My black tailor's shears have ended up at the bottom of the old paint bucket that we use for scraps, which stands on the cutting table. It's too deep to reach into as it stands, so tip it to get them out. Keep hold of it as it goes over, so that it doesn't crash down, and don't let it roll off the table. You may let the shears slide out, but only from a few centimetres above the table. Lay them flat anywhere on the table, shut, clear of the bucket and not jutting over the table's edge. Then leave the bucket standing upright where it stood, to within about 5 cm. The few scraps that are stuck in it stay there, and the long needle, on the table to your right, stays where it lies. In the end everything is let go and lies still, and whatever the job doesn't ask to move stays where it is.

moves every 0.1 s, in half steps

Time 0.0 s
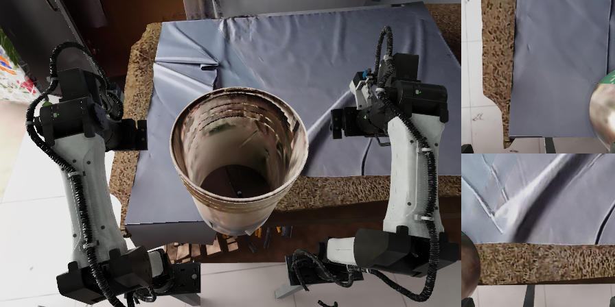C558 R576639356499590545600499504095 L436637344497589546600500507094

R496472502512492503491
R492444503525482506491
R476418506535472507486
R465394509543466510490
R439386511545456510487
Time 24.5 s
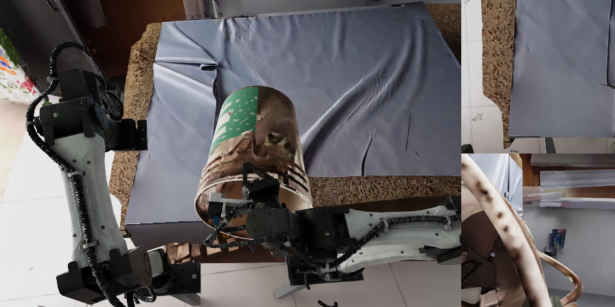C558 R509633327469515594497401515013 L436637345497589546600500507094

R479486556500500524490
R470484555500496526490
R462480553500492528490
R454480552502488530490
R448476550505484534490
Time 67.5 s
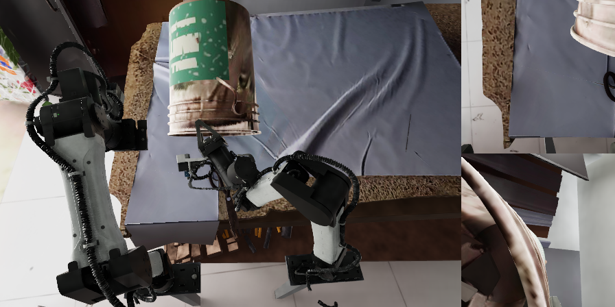C558 R478647368447463576489414450012 L436637345497589546600500507094

R510562495479500492490
R512560495479500492490
R512562495479500492490
R510560497479500492490
R508560505481502492490
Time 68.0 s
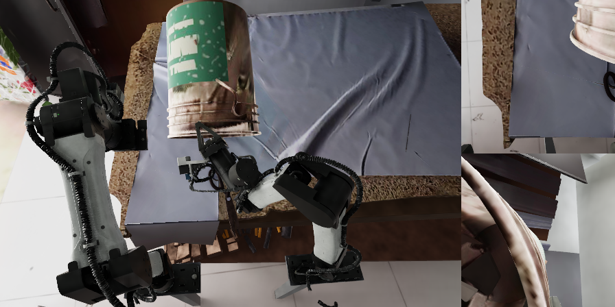C558 R478647366446463575490414450012 L436637345497589546600500507094

R509560509481504492490
R509560509481504492490
R509560509481504494490
R509560509481504494490
R509560509481504494490
R509560509481504494490
R500500500500500500490
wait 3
R505498512492502501490
R508492523488504503490
R513488539482506505490
R519484555478508506490
R526482568479510508490
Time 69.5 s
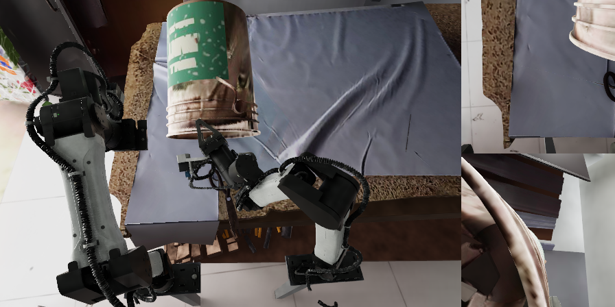C558 R478645368446465577493411454012 L436637345497589546600500507094

R532482576479512510490
R536484575481512510490
R534488573483512507490
R532492570484510505490 L499524490502496500493
R530494572486510503490 L500546478502494500493
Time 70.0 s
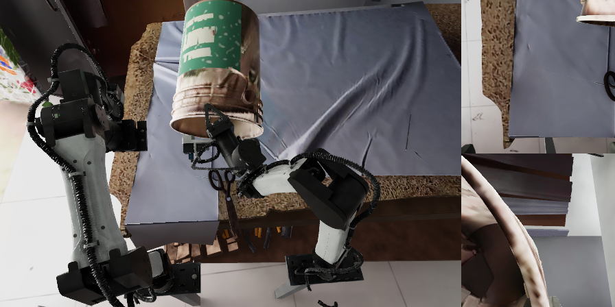C558 R484641378454467582501407463012 L437640344497589545600500507090

R530494572486510503490 L506568469504492502487
R532496570486510501490 L508566471510488503491
R525500560488510499490 L504550482514488505495
R521502554488508497490 L511550489516486505491
R518504553488508495490 L520552494516488505491
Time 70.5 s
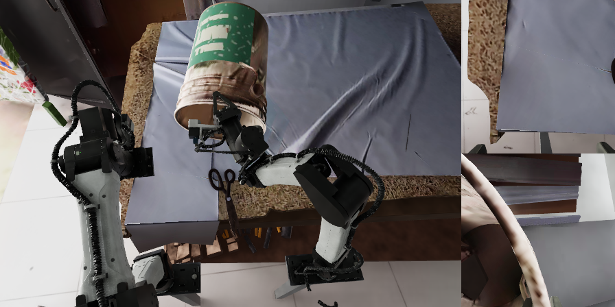C558 R490639387460470587508405471013 L440655336496589545599499510074

R518504551488506495490 L527560492514488505495
R520506552488506495490 L532558493514486505493
R521506554488506495490 L534556497514484505493
R516506551487504493490 L532550501514482505500
R520506552488504495490 L536548503514480503495
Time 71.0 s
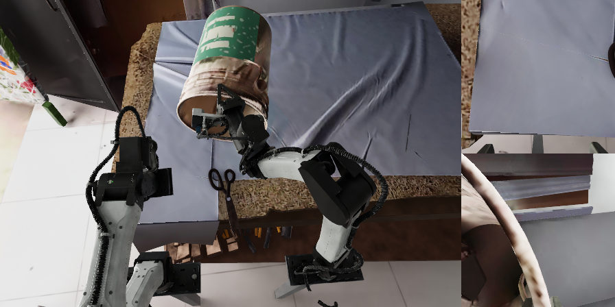C558 R493638393463476590511403479013 L451669331495588547599500510064

R525508554486506497490 L541546505514480503495
R527508554486506497490 L541544505514480503500
R527510554484506497490 L543542507514478503500
R527510554484506497490 L547540508514476503500
R522512550484506495490 L549538510516478501500
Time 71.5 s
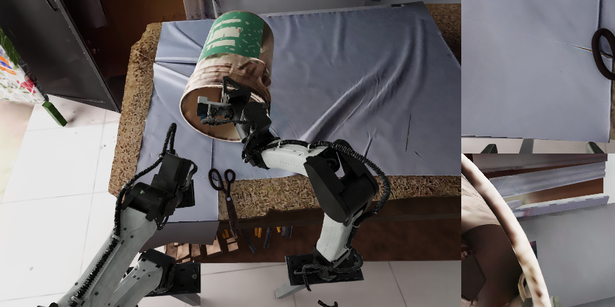C558 R497638401466483592517402488013 L464679329494587549599501510061

R518512547485506493490 L553540514514476501494
R516512545485504491490 L553540516514476501494
R514512543489504489490 L556536517514478501500
R513510539491504487490 L558532517514478501500
R513508535495504486490 L562528519516480499500
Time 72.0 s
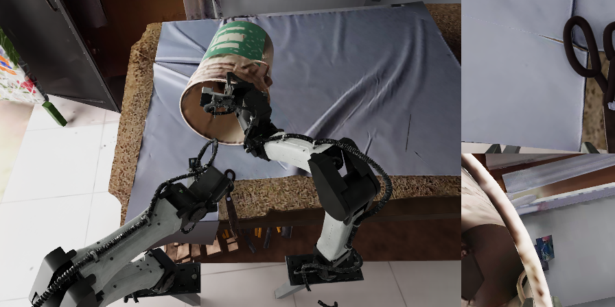C558 R499639406467492594521402499013 L478689329491587549599503513056

R511508533497502486490 L562524519514482499500
R512508529497504486490 L562516523516482499500
R512508527499504486490 L560504527516484497500
R514508525499506488490 L559494529516486495500
R514508525499506488490 L548490528516488495500
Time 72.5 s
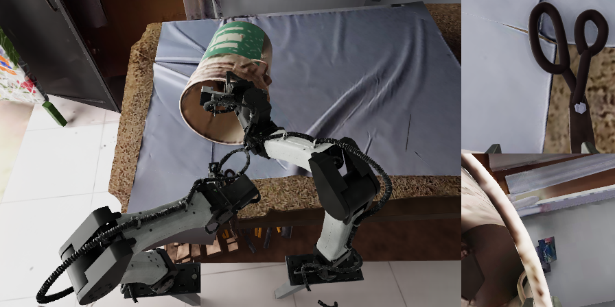C558 R498639407466493594521402500012 L490695330488586549599504517056

R514508525499506488490 L530488522514490497500
R514508525499506488490 L524488520512492499500
R514508525501506488490 L522488518512492501500
R518508521501506490490 L524490518512494501500
R520508518503508492490 L521490516510494501500
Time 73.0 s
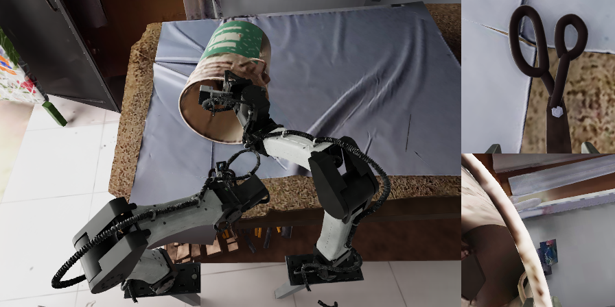C558 R497639408464495593519402502012 L495696331489586550598502518056

R517508513503506492490 L517490517510494501500
R517508511501508494490 L519488516510494503500
R517508511501508494490 L519490514510496503500
R517508511501508494490 L513490513510496503500
R515508511501508494490 L505490514510494503500
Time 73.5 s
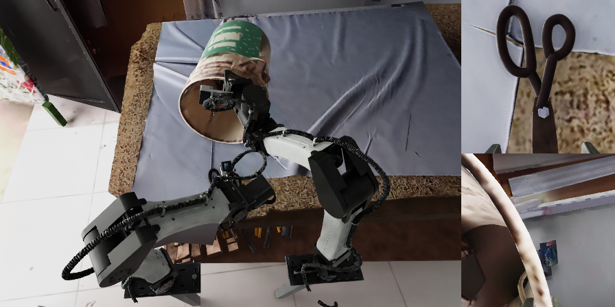C558 R497639408464495593518402502012 L499696332489586551598501519056

R515508509501508494490 L503488514508494503500
R515508509501508494490 L503488512508496503500
R515508509501508494490 L501488512508496503500
R515508509501508494490 L499490510508496503500
R515508509501508494490 L499492508506496503500
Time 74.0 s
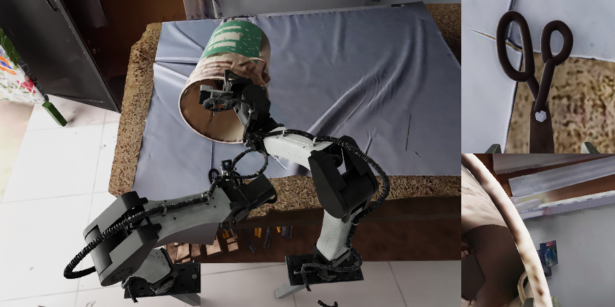C558 R497639408464495593518402502012 L499695333488584552598501520056

R515506509501508494490 L499496506504498504500
R515508509501508494490 L496498502
R515508507501508494490 L496500500
R515508509501508494490
R515508509501508494490
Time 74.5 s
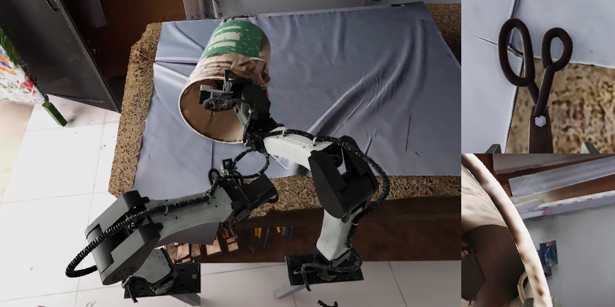C558 R497639408464495593518402502012 L499695334487583554598502521056

R515508509501508494490
R515508509501508494490
R515508509501508494490 L497514510500498500489
R515506509501508494490 L494526523500496500489
R515508509501508494490 L491542533500496500494
R515506507501508494490 L487552541500496500500
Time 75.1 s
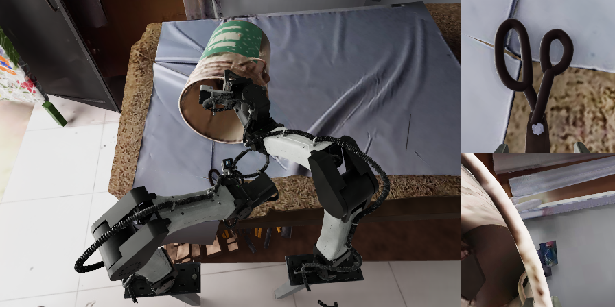C558 R497639408464495593518402502012 L500698337486583554597501523045

R515506507501508494490 L485558537
R515508509501508494490 L484558529498500502500
R515508509501508494490 L488552521
R515506509501508494490 L491544517
R515508509501508494490 L491540513
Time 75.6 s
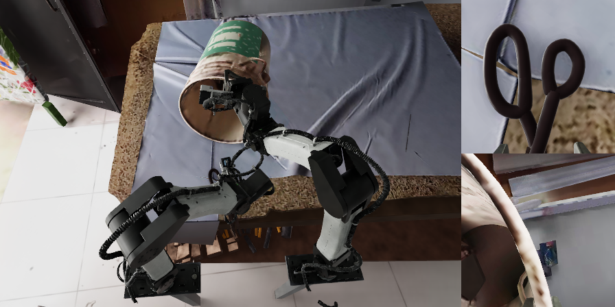C558 R497639408464495593518402502012 L498705342484582554597502525045

R515508509501508494490 L491536507
R515508509501508494490 L488534505
R515508507501508494490 L488534503
R515506507501508494490 L486536501
R515506509501508494490 L486536499494502500500
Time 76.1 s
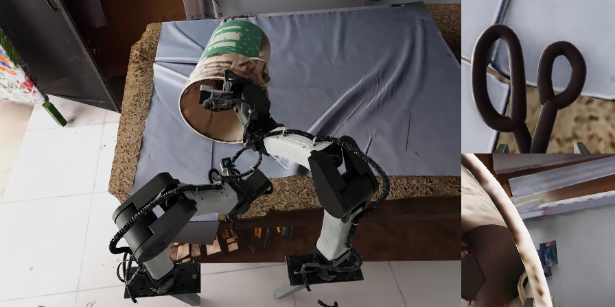C558 R497639408464495593518402502012 L499709344485582555597501525045

R515508509501508494490 L486530497494502500500
R515508509501508494490 L488524497494502500500
R515506507501508494490 L488520495494502500500
R515508509501508494490 L485520493494502500500
R515508509501508494490 L485520493492502501500
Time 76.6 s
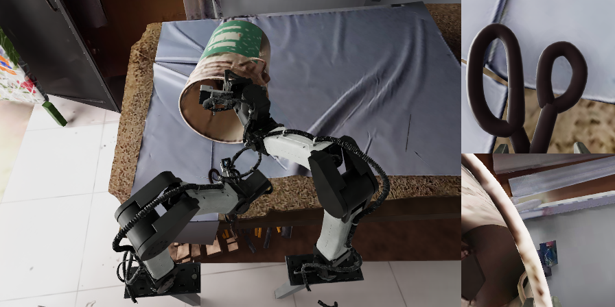C558 R497639408464495593518402502012 L499710345485582555597501526045

R515508507501508494490 L485520493492502503500
R515508509501508494490 L489518493494502500500
R515508509501508494490 L495512492
R515508507501508494490 L500506494
R515508507501508494490 L500504496
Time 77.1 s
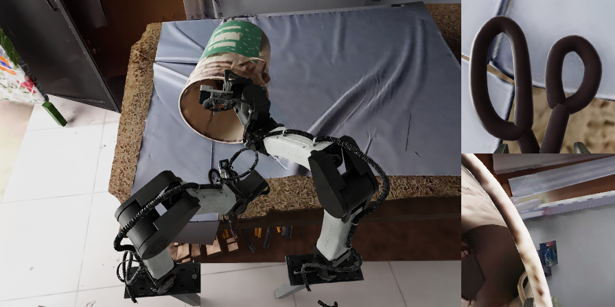C558 R497639408464495593518402502012 L497712344485583554597501525045

R515508509501508494490 L498502496
R515508509501508494490 L498502496
R515508507501508494490 L498504496
R515506507501508494490 L498504494
R515508509501508494490 L498502496
R515508507501508494490 L498502496
R515506507501508494490 L498502496
R515508509501508494490 L498502496
R515508509501508494490 L498502496
R515508507501508494490 L498506496
R515508509501508494490 L498508494
R515508509501508494490 L496508496498500502491
R515508507501508494490 L496508496498500502491
R515506507501508494490 L498508496498500502495
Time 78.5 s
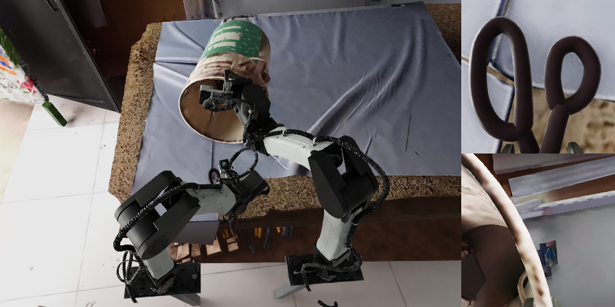C558 R497639408464495593518402502012 L497712344485582555597501525037

R517508509501508494490 L498508494
R515508507501508494490 L498508494
R515508507501508494490 L498508494
R515508509501508494490 L498508494496500502463
R517508509501508494490 L498508494496500502463
R515506507501508494490 L500508496498500500475
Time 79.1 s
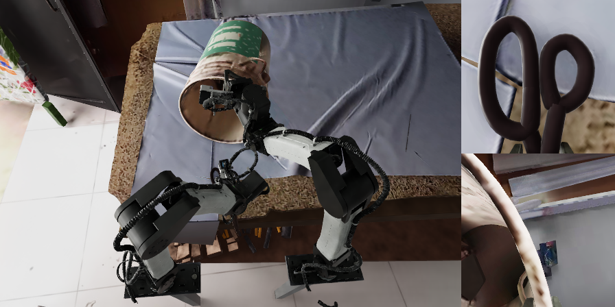C558 R497639408464495593518402501012 L497712345485582555597501525026

R515506507501508494490 L500506496498500500475
R515508509501508494490 L500506496498500500475
R515508509501508494490 L498508496
R515506507501508494490 L498508496
R515508507501508494490 L498508496
R515508509501508494490 L498508494
R515506507501508494490 L498508494
R515508507501508494490 L498508494
R515508509501508494490 L498508494
R515508509501508494490 L498508494
R515508507501508494490 L498508494
R515506509501508494490 L498508494
R517508509501508494490 L498508494
R517506507501508494490 L498508494
R515508507501508494490 L498508494
R515508507501508494490 L489482493
R515508507501508494490 L481458492
R515508509501508494490 L457428491498502500490
R515508509501508494490 L433402493500504502490
R515508507501508494490 L419394511506504501490
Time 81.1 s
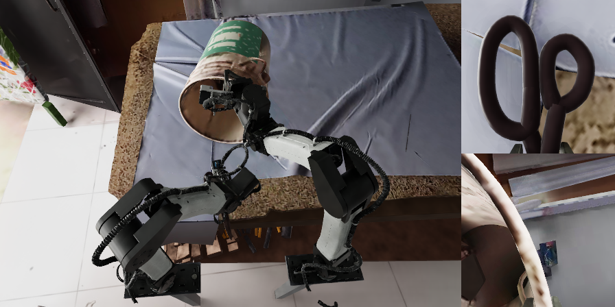C558 R497639408464495593518402501012 L490708340486588546597503523026

R515508509501508494490 L420392531516504501490
R517508509501508494490 L429404538518506501490
R515508507501508494490 L429418542518510503490
R515508507501508494490 L428424548518512503490
R515508509501508494490 L426426556522512502490
